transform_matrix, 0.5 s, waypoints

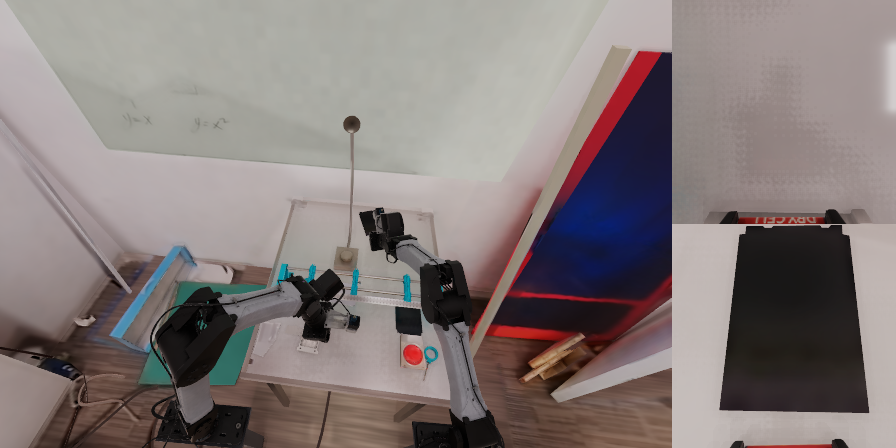R 622 -130 14, 66 19 -73, 28 -96 0, 43. L 237 32 44, -2 -26 -97, -100 8 0, 43. Camera -64 -4 883, 65 3 -76, 7 -100 2
right matrix: 0.696 0.279 0.662 0.622 0.204 -0.960 0.191 -0.130 0.689 0.002 -0.725 0.014; gripper: 0.043
left matrix: -0.079 -0.997 -0.025 0.237 -0.962 0.083 -0.259 0.032 0.261 0.003 -0.965 0.044; gripper: 0.043

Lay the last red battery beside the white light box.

right matrix: 0.700 0.267 0.663 0.621 0.196 -0.964 0.181 -0.131 0.687 0.004 -0.727 0.013; gripper: 0.038
left matrix: -0.107 -0.994 0.020 0.256 -0.952 0.097 -0.292 0.017 0.288 -0.051 -0.956 0.045; gripper: 0.038
